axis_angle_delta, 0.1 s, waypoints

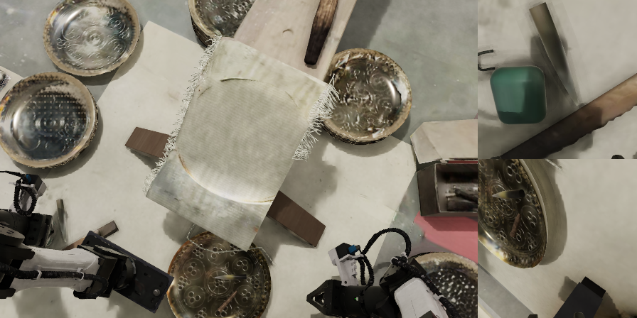R 141 -193 135, -34 51 -79, 17 -79 -59, 22. L -22 429 109, 0 -3 -100, 35 -93 3, 64. Camera 155 2 1039, 20 10 -98, 47 -88 0

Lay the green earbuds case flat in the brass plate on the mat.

right position: -0.1 0.0 0.0; rotation: 0.31 0.81 0.49 0.1; gripper: 2.2
left position: -1.1 2.1 -1.8; rotation: 0.73 -0.64 -0.24 2.4; gripper: 6.5
